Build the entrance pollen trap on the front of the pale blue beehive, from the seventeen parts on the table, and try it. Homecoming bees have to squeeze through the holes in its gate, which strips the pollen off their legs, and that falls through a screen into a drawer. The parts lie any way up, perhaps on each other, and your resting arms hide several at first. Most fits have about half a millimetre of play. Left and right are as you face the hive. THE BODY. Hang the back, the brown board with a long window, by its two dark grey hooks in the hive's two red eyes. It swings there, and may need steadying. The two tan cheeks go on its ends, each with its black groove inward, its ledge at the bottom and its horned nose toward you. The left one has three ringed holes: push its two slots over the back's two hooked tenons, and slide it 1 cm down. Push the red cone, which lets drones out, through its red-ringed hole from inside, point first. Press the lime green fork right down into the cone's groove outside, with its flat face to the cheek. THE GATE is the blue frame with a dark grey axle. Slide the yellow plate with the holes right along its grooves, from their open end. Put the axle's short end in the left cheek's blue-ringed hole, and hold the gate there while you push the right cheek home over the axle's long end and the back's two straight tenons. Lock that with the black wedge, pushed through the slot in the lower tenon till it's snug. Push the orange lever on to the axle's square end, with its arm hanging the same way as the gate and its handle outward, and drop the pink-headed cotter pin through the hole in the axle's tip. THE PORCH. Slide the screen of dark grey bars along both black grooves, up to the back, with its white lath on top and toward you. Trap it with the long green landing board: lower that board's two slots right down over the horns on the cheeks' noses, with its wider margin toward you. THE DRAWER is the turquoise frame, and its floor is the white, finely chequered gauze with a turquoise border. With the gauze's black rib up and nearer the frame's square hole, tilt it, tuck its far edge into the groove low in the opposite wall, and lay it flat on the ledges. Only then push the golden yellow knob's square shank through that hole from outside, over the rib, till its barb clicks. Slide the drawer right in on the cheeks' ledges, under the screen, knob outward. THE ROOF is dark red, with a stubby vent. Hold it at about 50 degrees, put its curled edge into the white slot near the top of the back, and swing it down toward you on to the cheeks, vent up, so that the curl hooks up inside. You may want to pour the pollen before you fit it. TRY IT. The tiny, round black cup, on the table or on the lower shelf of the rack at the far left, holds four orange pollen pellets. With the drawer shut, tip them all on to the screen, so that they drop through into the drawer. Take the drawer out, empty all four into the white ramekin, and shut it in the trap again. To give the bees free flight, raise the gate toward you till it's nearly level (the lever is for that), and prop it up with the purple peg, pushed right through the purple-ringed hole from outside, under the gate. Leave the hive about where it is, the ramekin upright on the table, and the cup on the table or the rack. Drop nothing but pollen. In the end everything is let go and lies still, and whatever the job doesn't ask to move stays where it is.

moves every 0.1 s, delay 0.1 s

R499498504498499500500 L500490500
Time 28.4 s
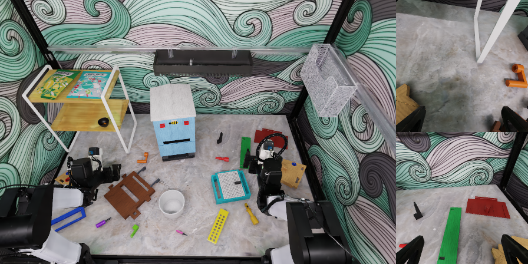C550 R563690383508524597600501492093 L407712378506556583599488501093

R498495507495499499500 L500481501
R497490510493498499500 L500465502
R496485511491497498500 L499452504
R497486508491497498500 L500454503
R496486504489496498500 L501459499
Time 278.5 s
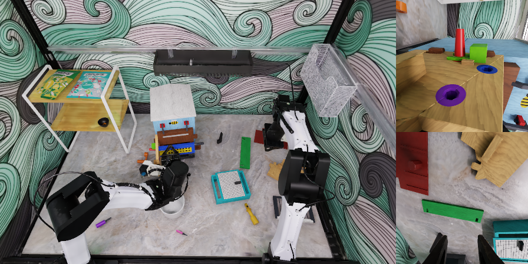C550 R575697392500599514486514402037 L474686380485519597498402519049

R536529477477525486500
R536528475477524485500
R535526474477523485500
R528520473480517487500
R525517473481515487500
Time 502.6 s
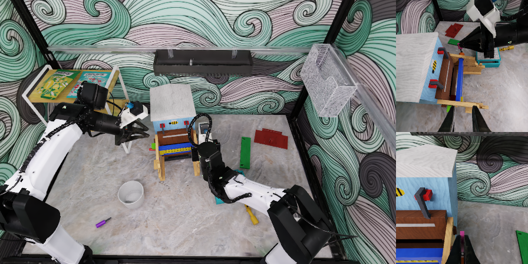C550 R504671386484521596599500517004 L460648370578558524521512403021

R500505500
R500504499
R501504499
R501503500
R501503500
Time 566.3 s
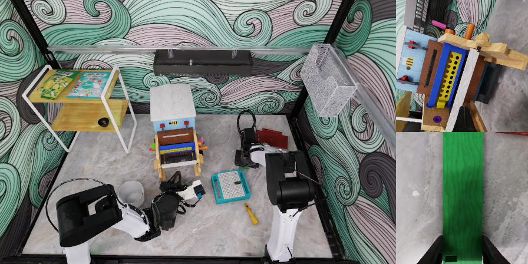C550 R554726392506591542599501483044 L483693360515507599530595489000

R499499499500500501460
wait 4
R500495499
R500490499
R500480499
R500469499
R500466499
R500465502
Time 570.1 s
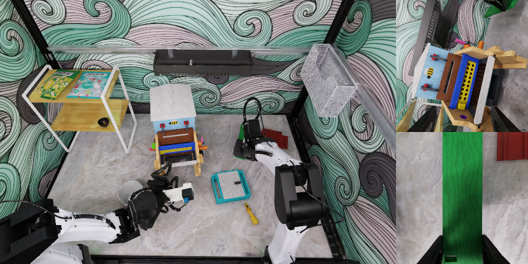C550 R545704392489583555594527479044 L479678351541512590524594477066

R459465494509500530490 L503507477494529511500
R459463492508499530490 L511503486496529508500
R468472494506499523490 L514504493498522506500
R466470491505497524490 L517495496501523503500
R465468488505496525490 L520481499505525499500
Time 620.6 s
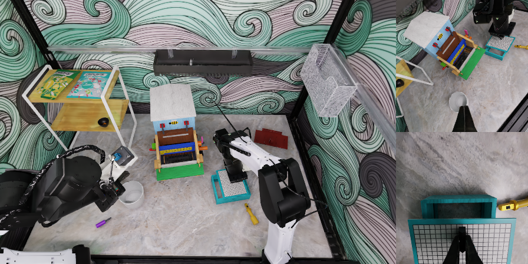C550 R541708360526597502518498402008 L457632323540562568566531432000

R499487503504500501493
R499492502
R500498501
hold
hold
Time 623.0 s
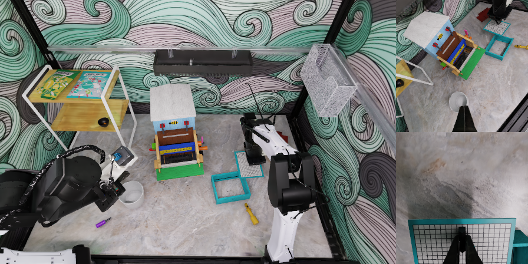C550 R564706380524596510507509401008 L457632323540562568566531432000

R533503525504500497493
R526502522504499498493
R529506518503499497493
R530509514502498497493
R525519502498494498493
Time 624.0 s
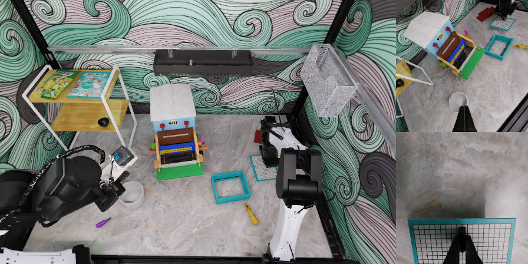C550 R579716380526596506513503401008 L457632323540562568566531432000

R499519497499495501493
R498516501500496501493
R499515502500497501493
R499516503
R498517502
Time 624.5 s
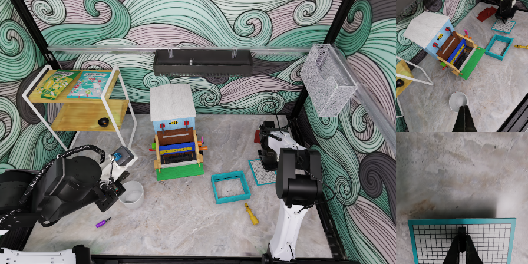C550 R579720379526596506517502401008 L457632323540562568566531432000

R498516501
R498515501
R499514501
R499512501
R499510500
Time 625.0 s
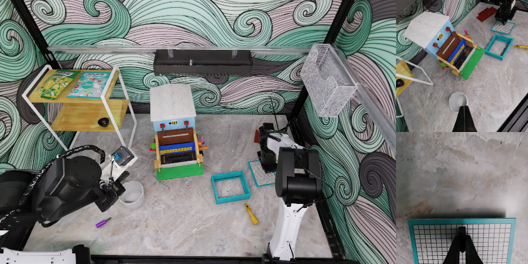C550 R579723379526596506517501401008 L457632323540562568566531432000

R498509500
R498508500
R498508500
R498508500
R498507500
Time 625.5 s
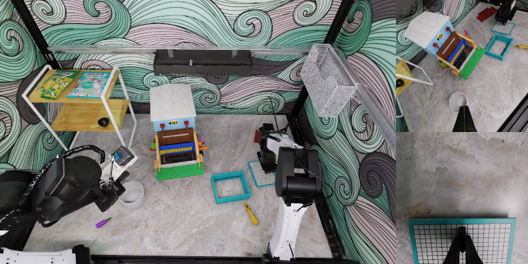C550 R579724379526596506517501402008 L457632323540562568566531432000

R498505500
R499502500
R499502500
R499502499
R499502499
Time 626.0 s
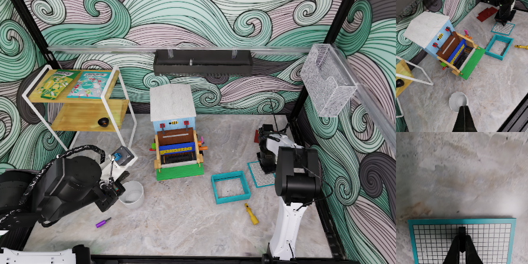C550 R579725379526597506518501402008 L457632323540562568566531432000

R499502499
R500502499
R499501499
R499501499
hold
hold
R500501499500500501514
R500501500500500501513
R500501500500500500511
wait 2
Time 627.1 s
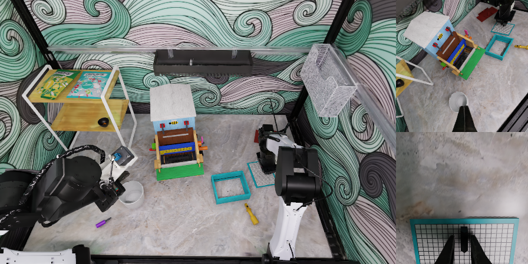C550 R578725379525597506518502402019 L457632323540562568566531432000

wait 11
R500496498
R499492498
R496482498
R494471497
R494464499
R493458505504501500500
R494462508506500500500
R496467509507500499500
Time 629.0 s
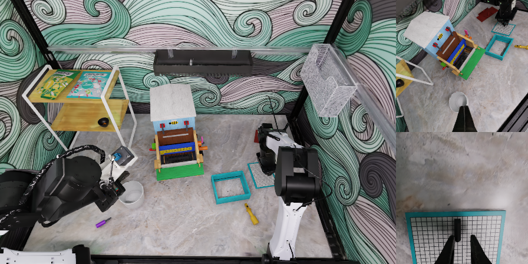C550 R577721376524597499518495402019 L457632323540562568566531432000

R497473509508500499500
R497476510508500499500
R498477511508500499500
R498477511508500499500
R499479511508500499500
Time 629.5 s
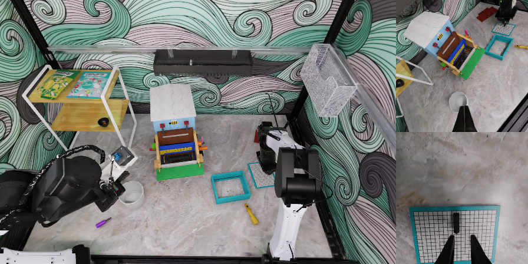C550 R577718376524597501517496402019 L457632323540562568566531432000

R499485509506500500500
R500494505
R501500503
R501503501
R501502501
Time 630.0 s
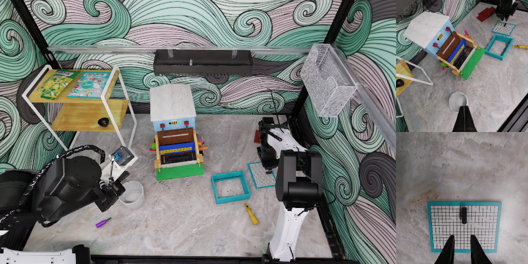C550 R576714378524597506517502402019 L457632323540562568566531432000

R501502501
R501502501
R501502501
R500502501
R500502500
R500502500
R500502500
R493501494499500503511
R485500488498499506511
R474499479498499511507
R464497470497499515500
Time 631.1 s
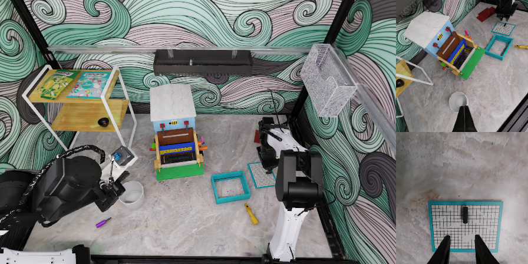C550 R575715377522597505518501402030 L457632323540562568566531432000

R464493471498499515500
R462490470498500517500
R461492467497500518500
R466495468496500516500
R464495465495500517500
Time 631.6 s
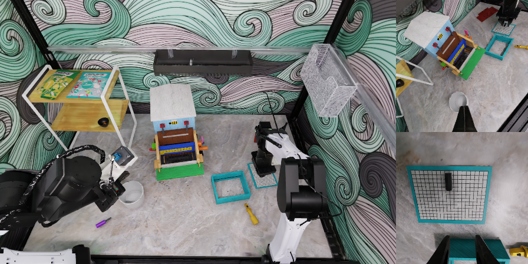C550 R563712368506600504518503402030 L457632323540562568566531432000

R463494464495500518500
R470495469495500514500
R469494468495500515500
R470494469495500515500
R472496468494500514500
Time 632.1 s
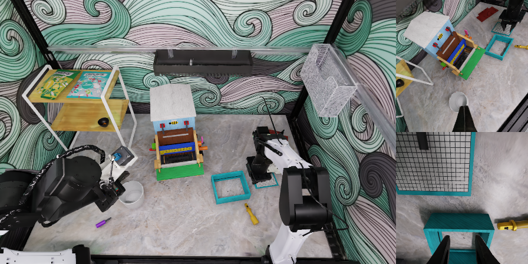C550 R553710358489599501518503402030 L457632323540562568566531432000

R474495470494500513500
R476496473495501512500
R479498473494501511500
R481498475495500510500
R484498480496500508500
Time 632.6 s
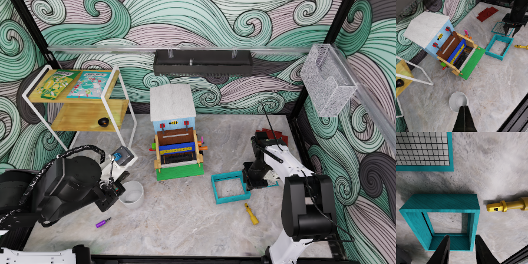C550 R548709352480598499517502401030 L457632323540562568566531432000

R486501482496500507500
R487504485496500506500
R488506486496500505500
R490505489497500504500
R491505491498500504500
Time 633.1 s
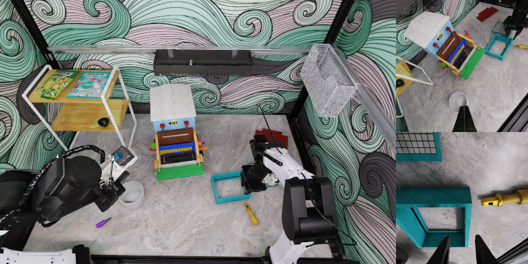C550 R545710349478597497517501401030 L457632323540562568566531432000

R491507492498500504500
R492506491498500504500
R492504491498500504500
R493502492498500503500
R493501492498500503500
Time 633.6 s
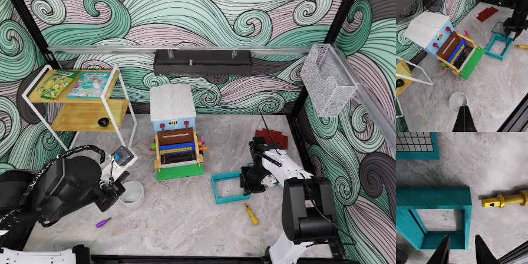C550 R545711349477597498517501401030 L457632323540562568566531432000

R493501492498499503500
R494501492498499503500
R495501493498500503500
R496500495
R498499497
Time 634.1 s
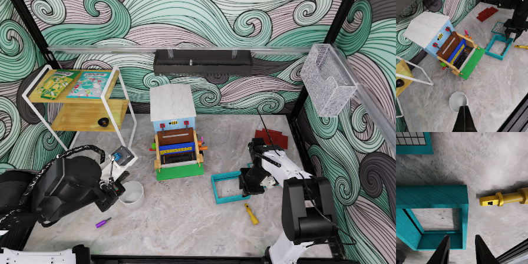C550 R544712348475597496517500401030 L457632323540562568566531432000

R499498498
R500499499
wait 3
R499506499
R498511498
R496517498
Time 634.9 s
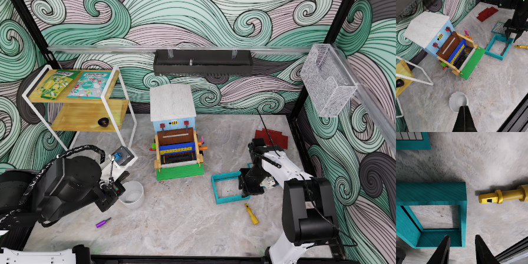C550 R543712347474597495517500401030 L457632323540562568566531432000

R495519501
R495519504
R496516505
R497515505
R497514504
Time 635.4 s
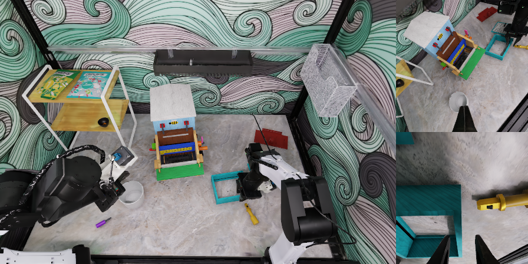C550 R541717346474597496517500401030 L457632323540562568566531432000

R497515504
R497515502
R498514502
R498514503
R499511503
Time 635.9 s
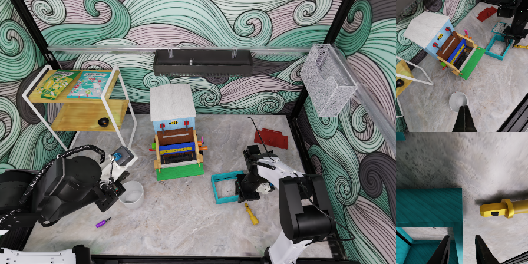C550 R541720346474597496517501401030 L457632323540562568566531432000

R499510503
R499508502
R499507502
R500507501
R500507500
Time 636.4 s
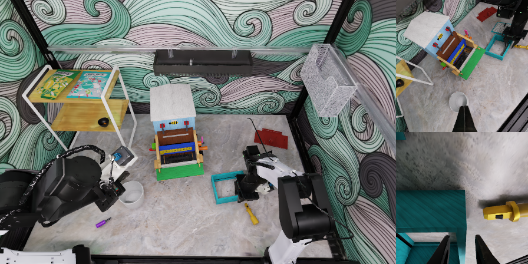C550 R540721346474597497517501401030 L457632323540562568566531432000

R500506501
R500503501
hold
hold
hold
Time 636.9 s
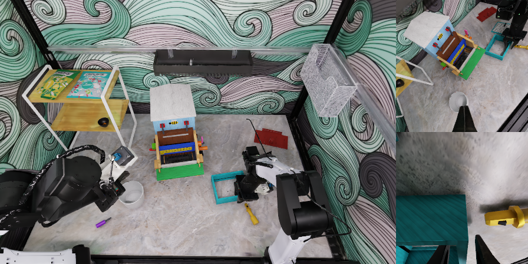C550 R540722347475597496517500401030 L457632323540562568566531432000

R500500500500500500469
R500500500500500500469
R500500500500500500488
R500500500500500500494
R500500500500500500494
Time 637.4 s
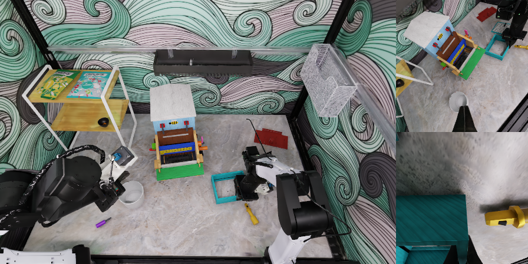C550 R540722346475597496517500401007 L457632323540562568566531432000

R500500500500500500494
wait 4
R500495500
R500490500
R500480500
R500470500
R500467502
R500467502
R500476500
R500484499
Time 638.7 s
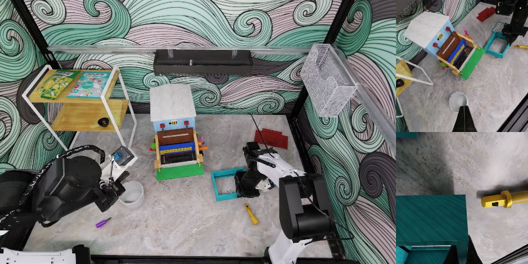C550 R540715347475597494517499401007 L457632323540562568566531432000

R500488499
R500489502
R500489503503500500494
R500489504503500500494
R500490504503500500494
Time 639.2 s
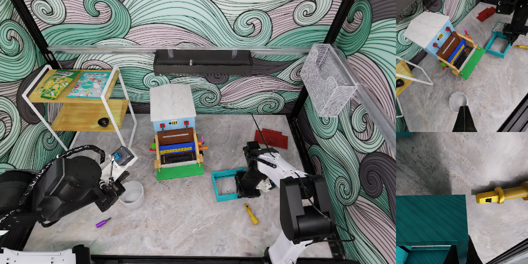C550 R540714346475597493517498401007 L457632323540562568566531432000

R500493503
R500497501
hold
hold
hold
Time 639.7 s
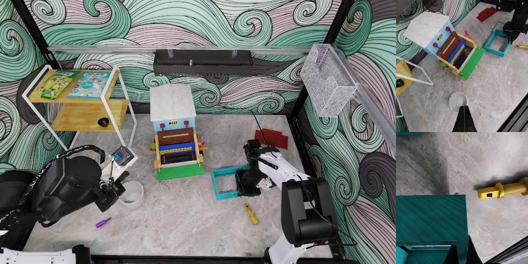C550 R540712346475597495517499401007 L457632323540562568566531432000

hold
R504493496502497500494 L502504503497499500540
R508486491504495499494 L504509505494499499540
R514477483506492497494 L506515509489499497540
R519473475507490495494 L510520510485500495522
R521478471505490494494 L513521508484501494516
R520482469505487493494 L517522509482503491505
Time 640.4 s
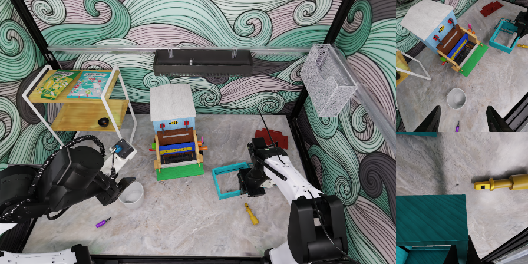C550 R543701342476597505524511403007 L455637327536569563572522434061

R517483471506483493494 L518521511481503488500
R504488485508480495494 L516519515480503485500
R493492500509479498494 L516517515480504482500
R484497512509478499494 L515513515481504480500
R477496520511478501494 L515511515482505478500
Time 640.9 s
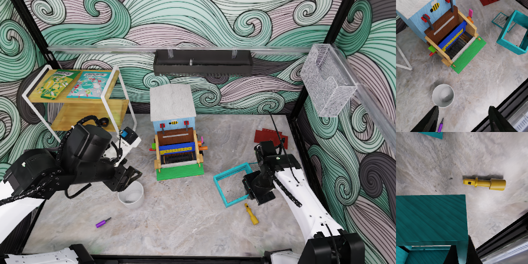C550 R544694336479597510544518412007 L456646336542578547578496437061

R473492526514479502494 L512504515485505476500
R471490529515480504494 L510501516487505475500
R468489529516479504494 L510499515489505476500
R466489529516479505494 L511498513492505477500
R462487528517478506494 L515499508495506483500
